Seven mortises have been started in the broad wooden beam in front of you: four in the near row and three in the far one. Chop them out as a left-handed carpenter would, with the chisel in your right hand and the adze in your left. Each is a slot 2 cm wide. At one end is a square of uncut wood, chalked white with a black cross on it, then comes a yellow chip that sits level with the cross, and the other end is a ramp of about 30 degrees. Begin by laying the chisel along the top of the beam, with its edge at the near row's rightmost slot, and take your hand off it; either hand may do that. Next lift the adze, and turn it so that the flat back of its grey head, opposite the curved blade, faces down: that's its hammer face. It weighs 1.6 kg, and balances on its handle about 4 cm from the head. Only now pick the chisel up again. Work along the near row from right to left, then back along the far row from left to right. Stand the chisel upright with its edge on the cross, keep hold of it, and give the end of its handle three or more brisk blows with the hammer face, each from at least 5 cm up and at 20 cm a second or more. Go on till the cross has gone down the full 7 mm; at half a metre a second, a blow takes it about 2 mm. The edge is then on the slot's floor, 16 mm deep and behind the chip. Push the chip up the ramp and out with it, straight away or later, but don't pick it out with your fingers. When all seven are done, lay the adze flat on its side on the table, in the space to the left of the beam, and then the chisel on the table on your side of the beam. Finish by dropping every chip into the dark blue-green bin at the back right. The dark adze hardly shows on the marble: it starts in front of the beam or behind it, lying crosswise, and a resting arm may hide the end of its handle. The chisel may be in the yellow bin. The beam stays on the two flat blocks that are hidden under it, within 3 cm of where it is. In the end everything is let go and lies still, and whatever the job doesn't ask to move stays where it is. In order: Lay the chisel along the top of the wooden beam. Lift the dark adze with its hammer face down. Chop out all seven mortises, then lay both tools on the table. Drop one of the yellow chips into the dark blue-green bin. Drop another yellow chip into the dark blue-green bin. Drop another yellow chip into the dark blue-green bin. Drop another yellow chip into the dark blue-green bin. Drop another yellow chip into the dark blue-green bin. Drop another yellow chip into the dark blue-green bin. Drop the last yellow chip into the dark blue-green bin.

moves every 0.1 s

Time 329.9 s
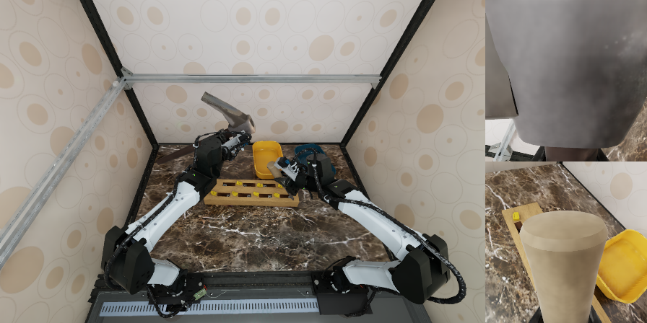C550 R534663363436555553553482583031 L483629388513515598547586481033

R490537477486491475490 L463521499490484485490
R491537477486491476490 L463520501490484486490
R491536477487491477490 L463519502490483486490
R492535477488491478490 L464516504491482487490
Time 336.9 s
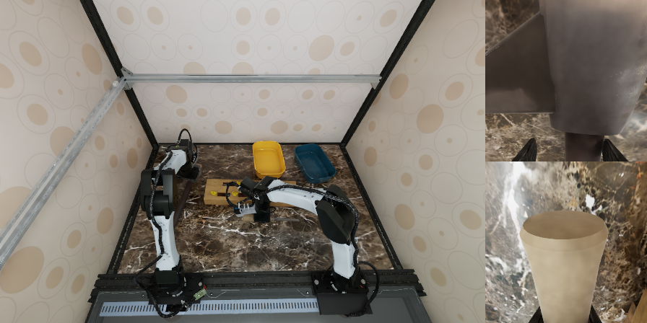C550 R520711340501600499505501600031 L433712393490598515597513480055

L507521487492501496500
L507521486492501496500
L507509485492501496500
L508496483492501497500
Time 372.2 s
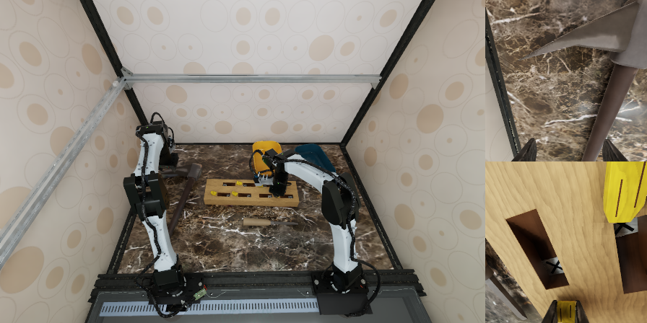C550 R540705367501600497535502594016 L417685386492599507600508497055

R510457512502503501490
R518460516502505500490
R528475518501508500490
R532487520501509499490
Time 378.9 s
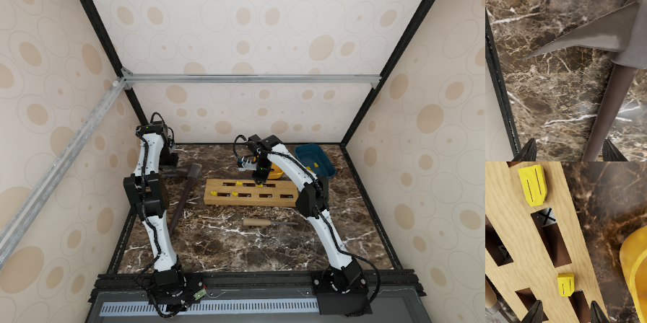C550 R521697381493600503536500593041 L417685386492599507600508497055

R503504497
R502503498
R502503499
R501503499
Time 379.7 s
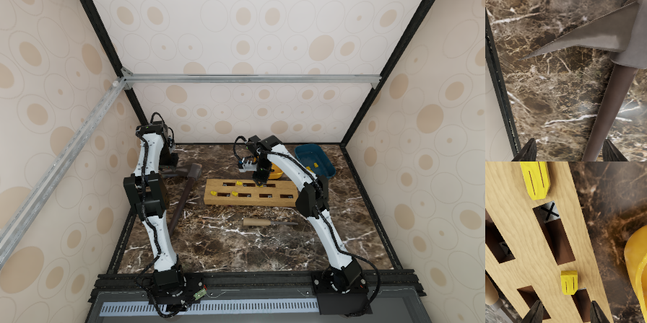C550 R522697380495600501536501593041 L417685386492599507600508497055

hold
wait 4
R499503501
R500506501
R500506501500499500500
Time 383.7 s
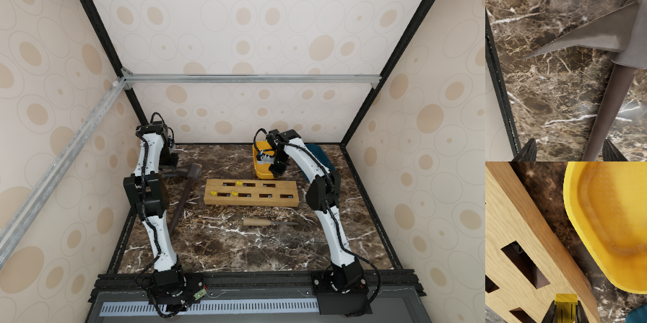C550 R544698389497600499553502585016 L417685386492599507600508497055

R539476519507510502490
R539476520508509502490
R538478522509509502490
R539479522509509502490
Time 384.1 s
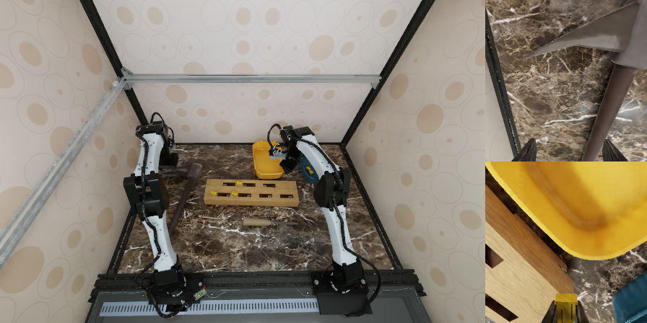C550 R556697394497600501562501579016 L417685386492599507600508497055

R539479521509510501490
R540479521509510501490
R540479521509509501490
R540479522510509501490
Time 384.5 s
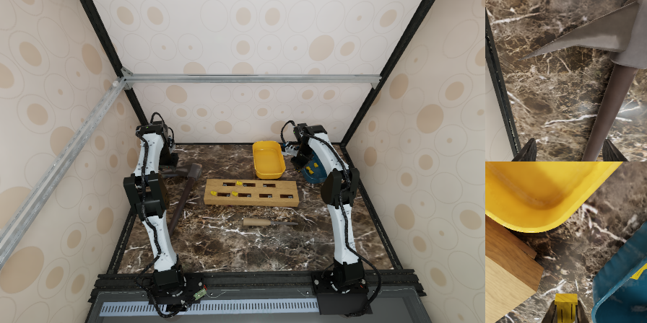C550 R571696399498600503572499570016 L417685386492599507600508497055

R540480523511509501490
R540482523511510501490
R526483519509506501490
R523484518509506501490
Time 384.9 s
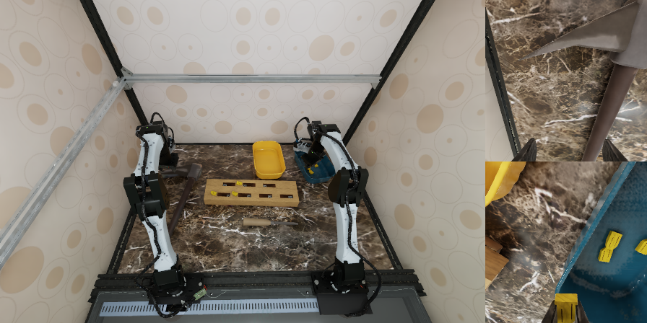C550 R584695403498600508579496562016 L417685386492599507600508497055

R521486518509505500490
R521492516507505500490
R515493514506504500490
R516494514506504500490
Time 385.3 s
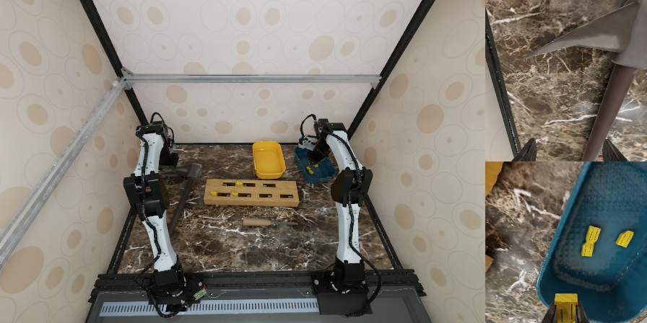C550 R589693405499599512581494558016 L417685386492599507600508497055

R514497514505504500490
R513500513505503500490
R512500513504503500490
R511500512504503500490
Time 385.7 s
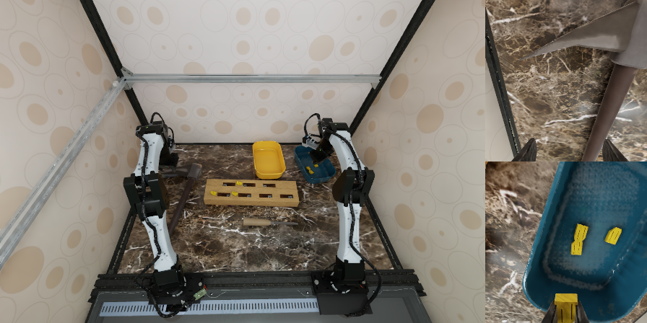C550 R593693407499599514583493555016 L417685386492599507600508497055

R510500511504503500490
R510500510503503500490
R510500511504503500490
R508499510504503500490
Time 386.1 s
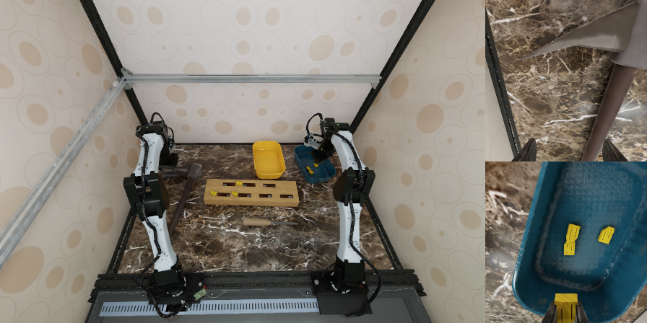C550 R596694408499599515584492554016 L417685386492599507600508497055

R505499508503502500490
R503499507503501500490
R502499507503501500527
R502499507503501500527
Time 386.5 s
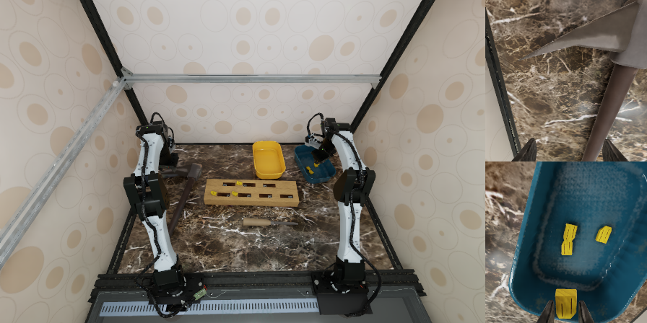C550 R596694409499599516584492553031 L417685386492599507600508497055

R502499507503501500520
R502499506
R502499504
R501499503
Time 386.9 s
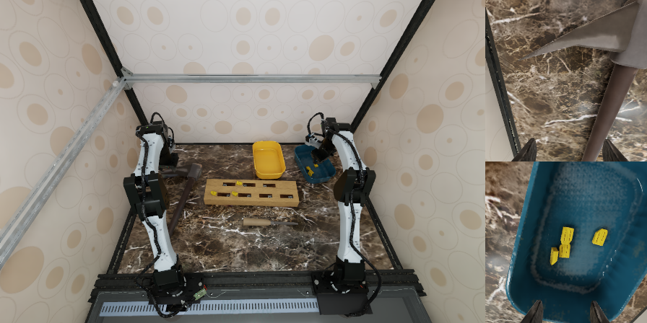C550 R597694410500598518585491552041 L417685386492599507600508497055

hold
hold
hold
hold
R492500502500498500500
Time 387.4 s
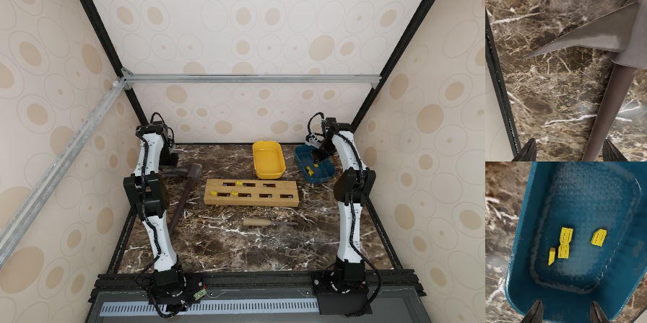C550 R597694410500598518585491552041 L417685386492599507600508497055

R469500505501493501500
R436501507501486503500
R397502502501478504500
R361503493501470506500
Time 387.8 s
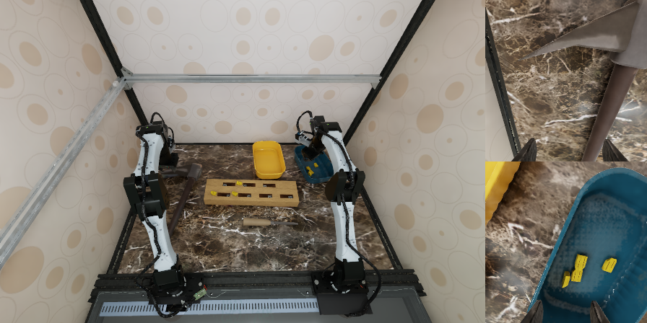C550 R585694415498597523580488559041 L417685386492599507600508497055

R394504485498477505500
R390504475498476506500
R387504463498474506500
R373504450499470506500
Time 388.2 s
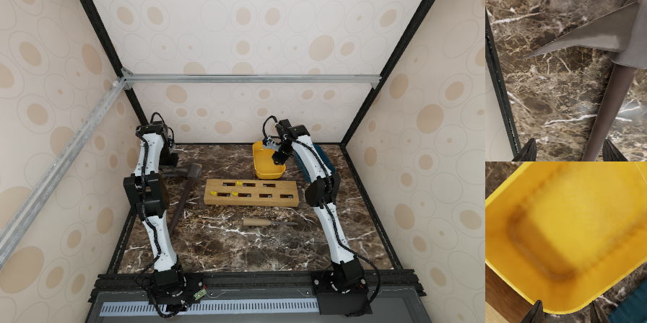C550 R541695409486597522558490581041 L417685386492599507600508497055

R400503456499476505500
R399503448499475506500
R412502449500478507500
R426503453500481507500
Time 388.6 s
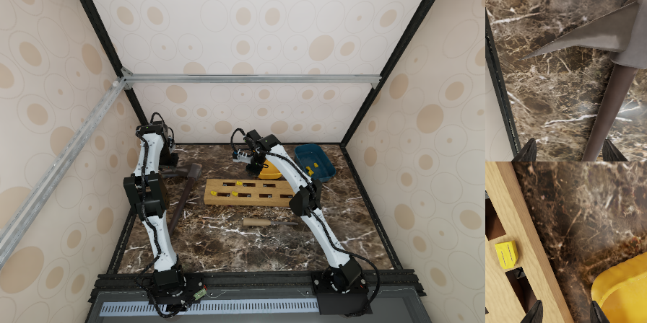C550 R511696394477596517537493592041 L417685386492599507600508497055

R444503461500484505500
R464488475502489506500
R479471494505494509500
R491476497504497506500
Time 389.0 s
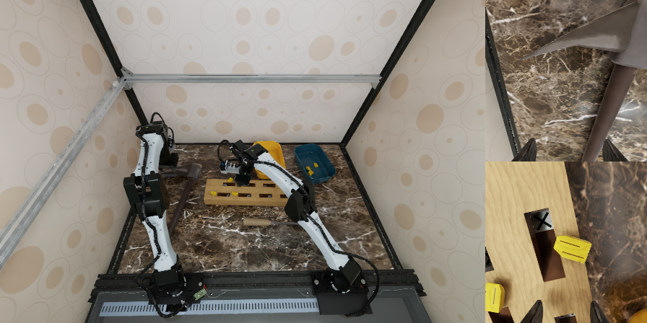C550 R497703384475596511526496596041 L417685386492599507600508497055

R496477498503497505500
R496477497503497504500
R495474499503497505500
R496476499503498505500
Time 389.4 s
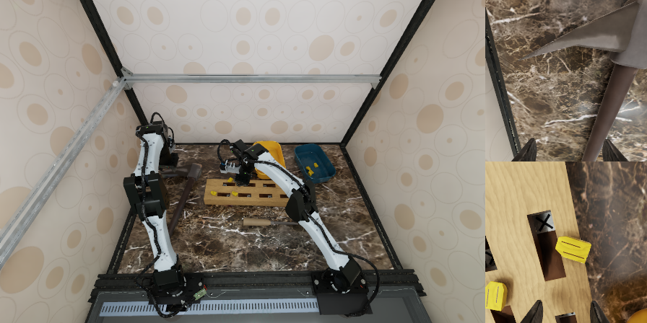C550 R497701384473596511525496597041 L417685386492599507600508497055

R497481498502498504500
R499490497
R499500499
R500509499
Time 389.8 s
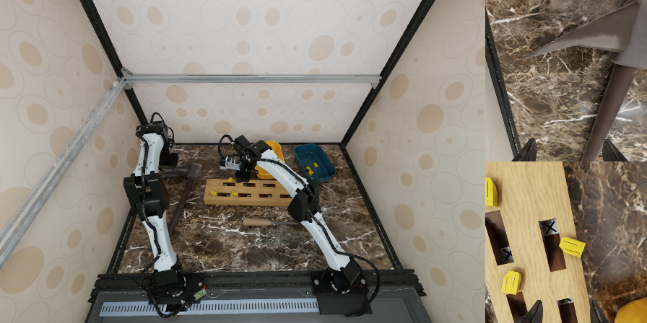C550 R496694384469594514524494597041 L417685386492599507600508497055

R501511500
R501511500
R501511500
R501510500
R500510500
R500510500
R501508500
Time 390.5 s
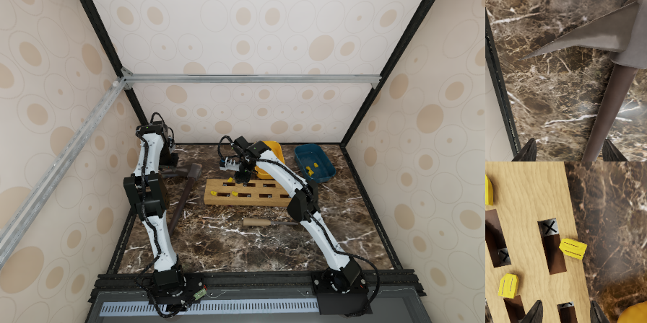C550 R496697384470595512524495597041 L417685386492599507600508497055

R501503499
R501498499
R501498499
R501497499
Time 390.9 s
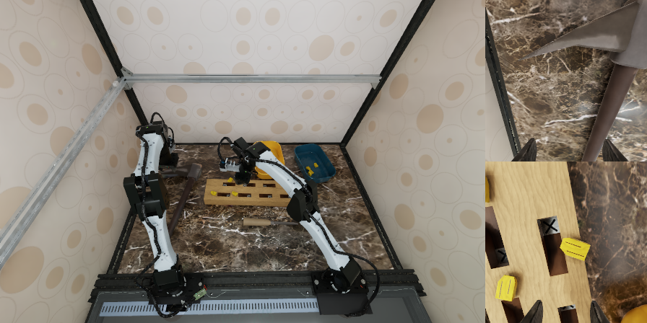C550 R496698383471595512524495597041 L417685386492599507600508497055

R500496500
R500494501
R500494501
R499494501
R492494505503508503500
R485494508504514506500
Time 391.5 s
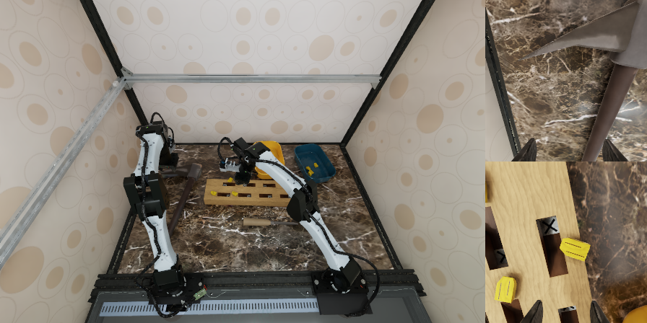C550 R496699384471595512526496596041 L417685386492599507600508497055

R487494508504514506500
R484490509506515507508
R480484510507515508508
R478482511508515509505
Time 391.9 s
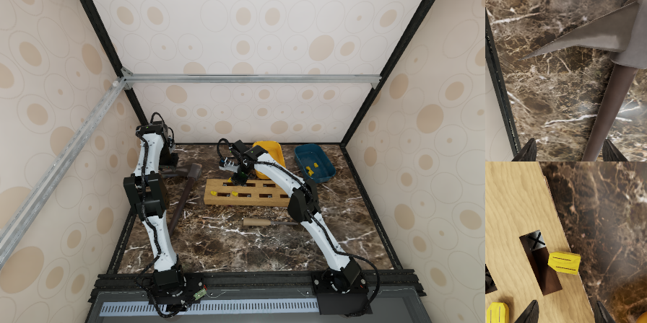C550 R494702385470594516538496592048 L417685386492599507600508497055

R482483509507512507500
R486485508506511506500
R488486508506511506500
R487487507506511506500
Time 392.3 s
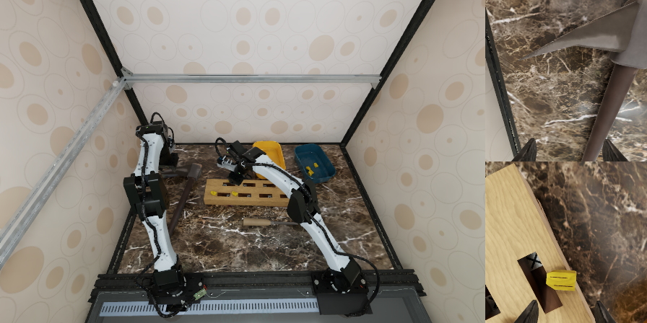C550 R490701387468592523548495587049 L417685386492599507600508497055

R486486507506511506500
R484484507506511507500
R487484507506509506500
R490485506505506505500
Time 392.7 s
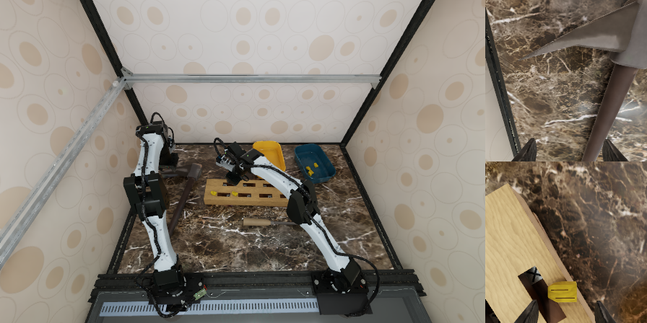C550 R488701388467590527555495583049 L417685386492599507600508497055

R494487504504504503500
R495487503504503503500
R495487503504502502500
R495487503504502502500
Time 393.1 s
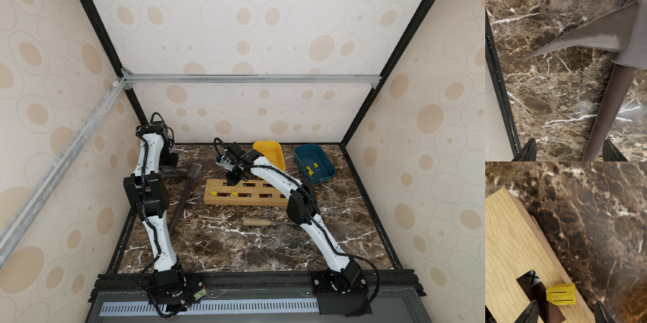C550 R487701388467590528557495582049 L417685386492599507600508497055

R495487502504501502500
R495487502504500503500
R496488502503500503500
R498494502
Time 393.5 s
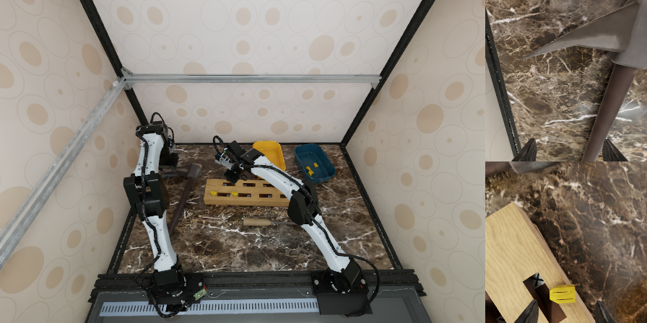C550 R486696389465588532558494581049 L417685386492599507600508497055

R500502501
R501508500
R501508499
R501508499
R501508500
R501507499
R501507499
R501507499
R501507500
R501507500
R501507499
R501506500
R501507499
R501506499
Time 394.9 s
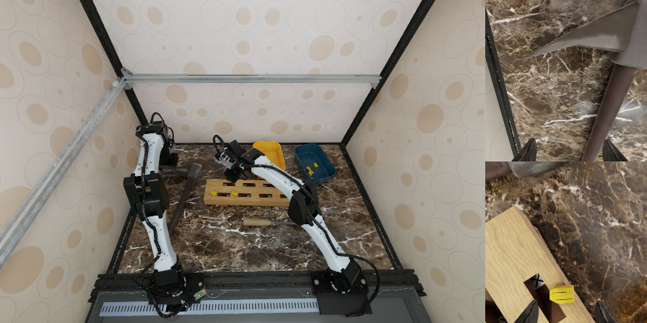C550 R486696389464588532558494581049 L417685386492599507600508497055

R501505500
R501504500
R501503500
hold
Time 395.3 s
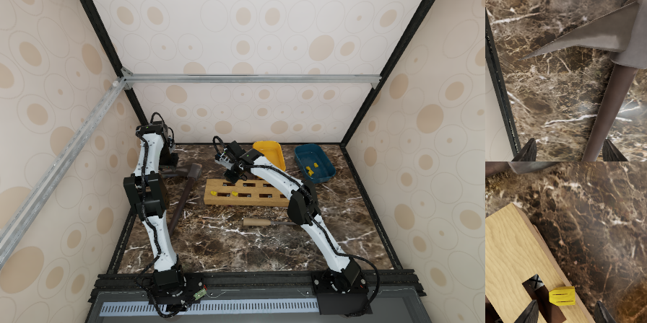C550 R486697389465588532558494581049 L417685386492599507600508497055

hold
R501501500500498500500
R501504499500497500500
R500506499500496499500
R498504499501495500500
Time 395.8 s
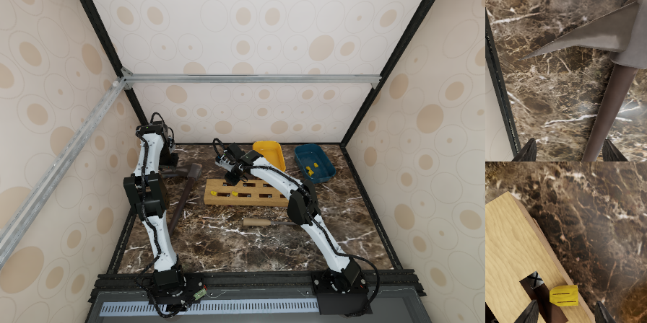C550 R486700388466589530557494582049 L417685386492599507600508497055

R496500501502494502500
R496501501502494502500
R496501501502495502500
R496498503503496503500
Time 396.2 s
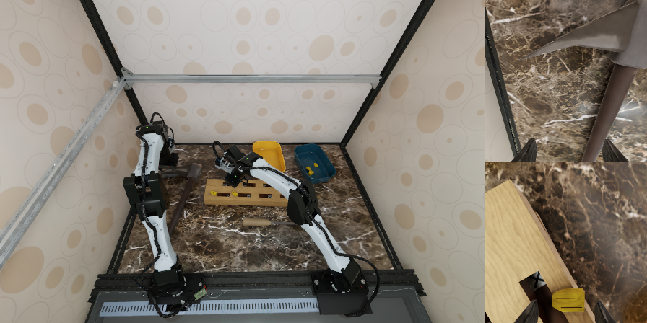C550 R486704387466590528553494584049 L417685386492599507600508497055

R496496504503497504500
R497496504503497503500
R500500500500500500500
R500500500
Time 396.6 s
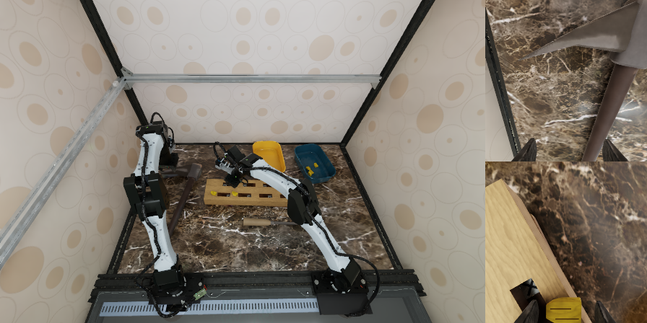C550 R486706388465589529553494585049 L417685386492599507600508497055

hold
hold
R500499500500500500460
R500499500500500500460
R500498501500500500476
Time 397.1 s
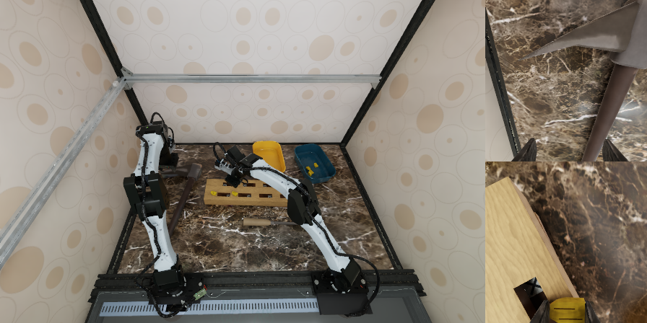C550 R486706388465589527551494586030 L417685386492599507600508497055

R501498502500502501478
R500498501500503501478
R500499501500503501478
hold
R501499502
R500499501
hold
hold
R501499502
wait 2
R503481502501503502490
R506463503502503502490
R516457506501506502490
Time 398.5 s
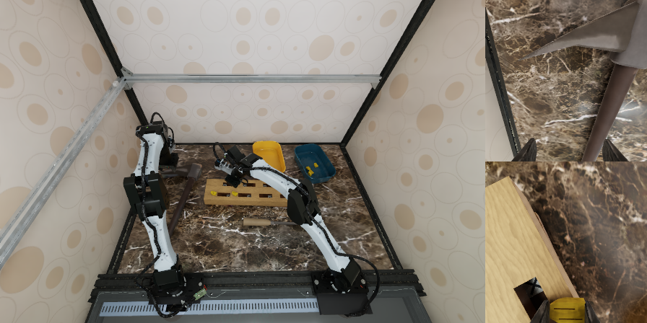C550 R486706388465590527550493586030 L417685386492599507600508497055

R526451509500508502490
R539451513499510501490
R552451517498513500490
R550451516498513500490
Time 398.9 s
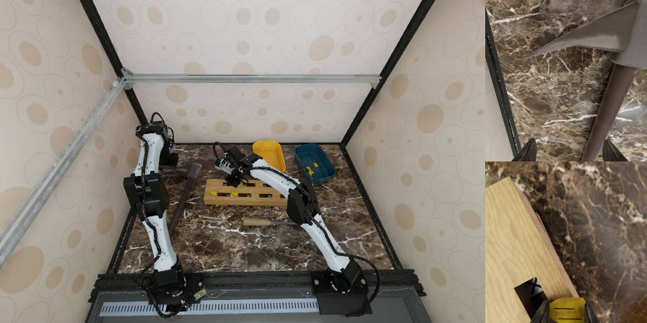C550 R486706388464590526550495586029 L417685386492599507600508497055

R549451516499512500490
R562451520499515498490
R562451520500515497490
R559455519501513496482
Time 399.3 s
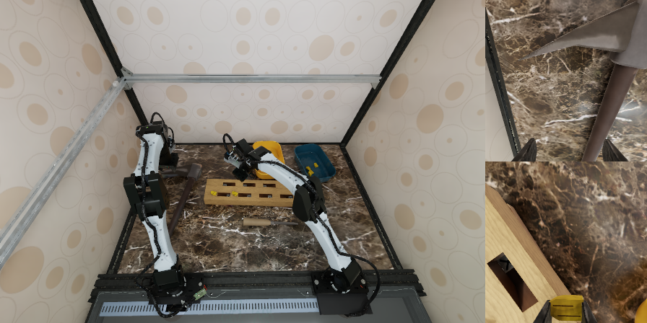C550 R495701392467591527561498579026 L417685386492599507600508497055

R542469511501504496482
R530486498498498495482
R500500500500500500490
R500500500500500500490
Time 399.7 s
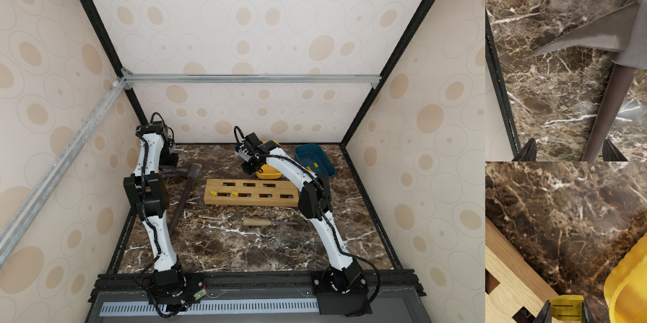C550 R507696397473591531573498568026 L417685386492599507600508497055

R497495501502498500490
R499495501502494499490
R498496500502491498490
R498496499503490498490
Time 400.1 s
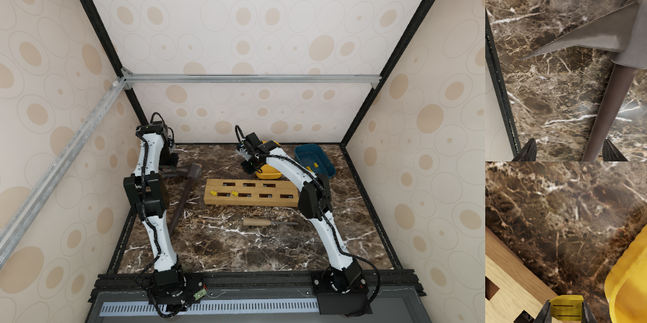C550 R507696398474591532578500563026 L417685386492599507600508497055

R497496499503490498490
R510487500502491498490
R523477502502493498490
R533476506501496497490
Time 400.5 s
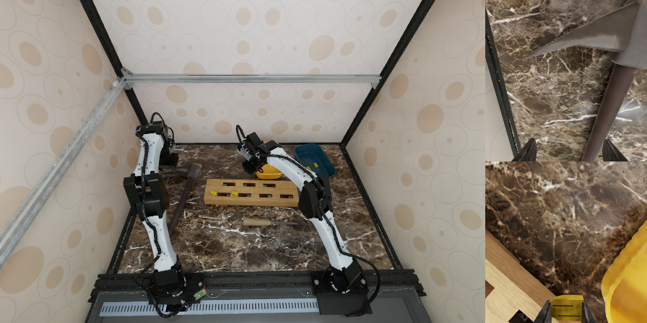C550 R508696399474591532578499563026 L417685386492599507600508497055

R542475509500499497490
R544475510501500497490
R542476510501500498490
R539476510501499498490
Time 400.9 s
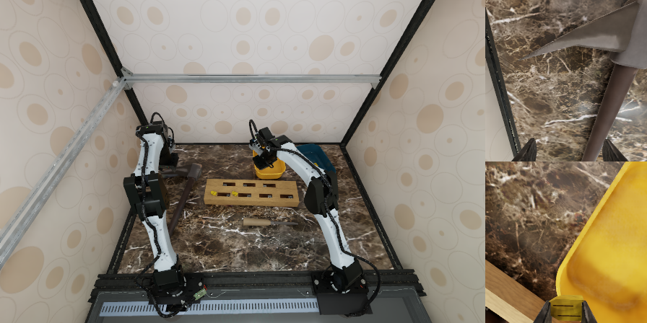C550 R524695405480592532584499554026 L417685386492599507600508497055

R539478509501499498490
R539479510501500498490
R539480510501500498490
R539479511501500498490
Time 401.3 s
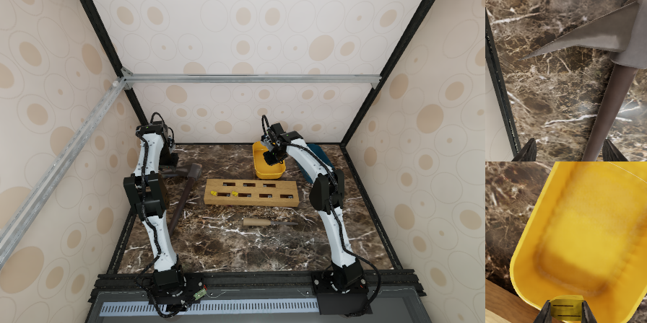C550 R537694409484593533589499546026 L417685386492599507600508497055

R538481511501500498490
R538486511500500498490
R539494509499500497490
R539500509497500497490
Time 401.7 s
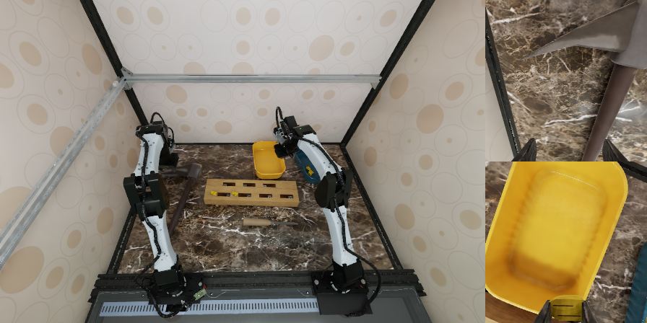C550 R550688415486592537593499537026 L417685386492599507600508497055

R539506509496500497490
R539508509496500497490
R539509507496500497490
R539508507496500497490
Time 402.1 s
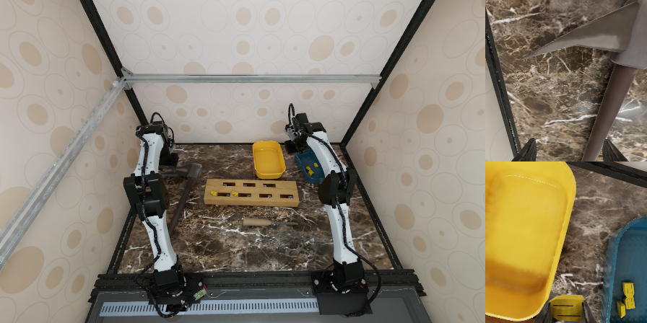C550 R564688421490592538596499527026 L417685386492599507600508497055

R538507508496500497490
R538508507496501497490
R539512502496501497490
R526512496495498497490
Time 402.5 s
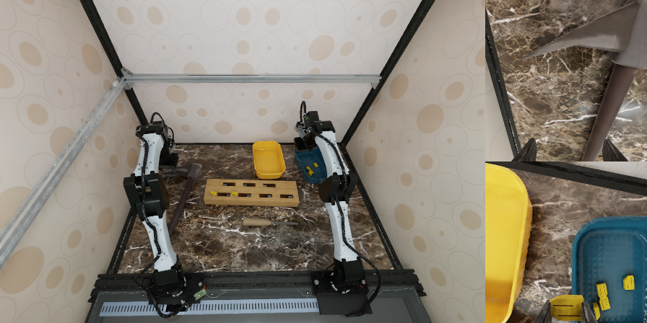C550 R575688425493591541598499519026 L417685386492599507600508497055

R513509495496495497490
R502506495497493497490
R496505495498492497490
R496505495498492497490
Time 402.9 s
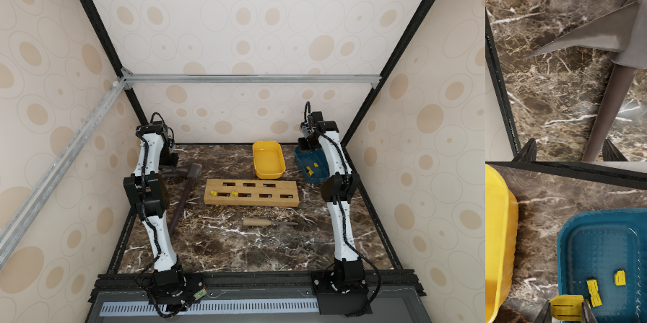C550 R580689425495592539599499516026 L417685386492599507600508497055

R496505496498492497490
R496505496498493497490
R496504497498494498490
R496503498499495499490
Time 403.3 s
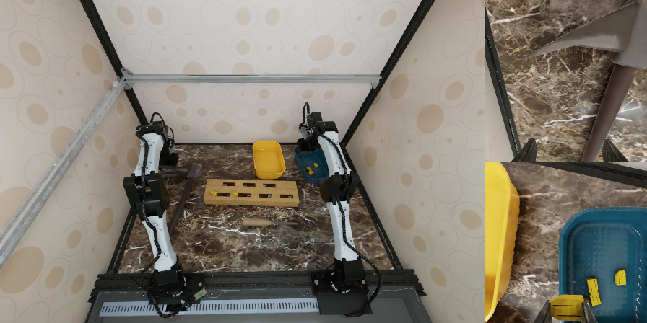C550 R580690424495593538598498520026 L417685386492599507600508497055

R498501499500497499490
hold
hold
hold
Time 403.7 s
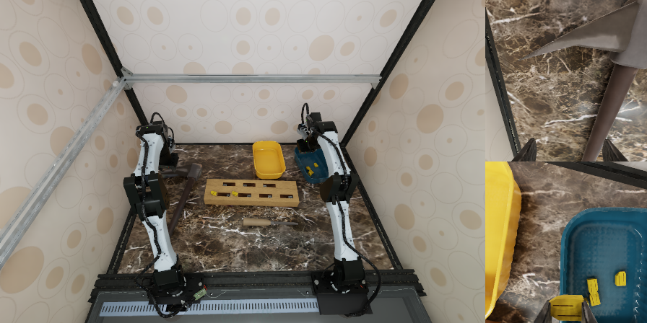C550 R579690424494593537597497523026 L417685386492599507600508497055

R512502496
R525504492
R534501489
R537479500511501502490
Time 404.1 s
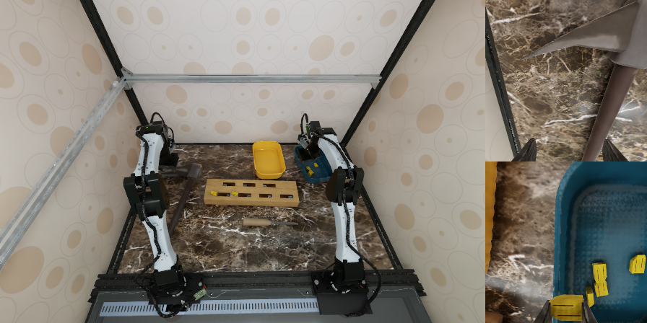C550 R584702416495597524597499524026 L417685386492599507600508497055

R534464512516501502490
R521465513515500502490
R514475507510500501490
R511483502507499501490
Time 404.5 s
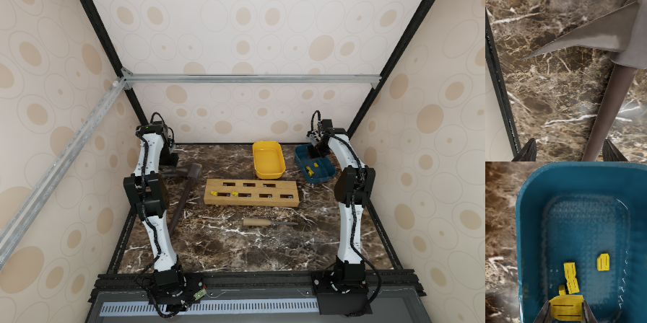C550 R592697418495595532597497522026 L417685386492599507600508497055

R511484500506500501490
R512481499506500501490
R514477500507501501490
R515476501508501501490
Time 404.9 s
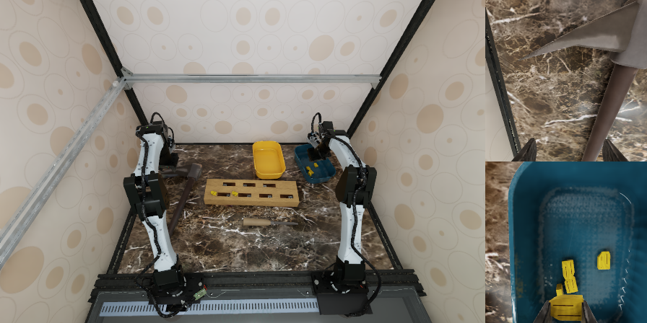C550 R594700417495595531597498524026 L417685386492599507600508497055

R514477500507501501490
R513478500507501501490
R509479501506501501490
R507479501506501501490
